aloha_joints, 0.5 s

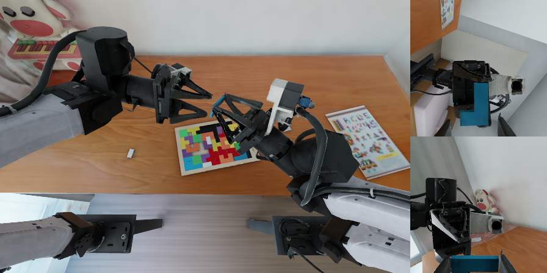R joints 43 75 19 70 -10 22, 254 -36 272, 58 77 25, 80 -50 -32, 44. L joints -26 87 56 8 72 -85, 258 7 269, -14 -98 -12, 27 -16 95, 41. Camera 53 -1 558, 42 1 -91, 1 -100 0
[-0.455, 1.513, 0.985, 0.132, 1.249, -1.488, 0.44, 0.743, 1.311, 0.337, 1.221, -0.168, 0.385, 0.48]

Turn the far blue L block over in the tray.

[-0.370, 1.387, 0.938, -0.073, 1.132, -1.292, 1.00, 0.718, 1.117, 0.377, 0.804, -0.222, 0.241, 0.41]
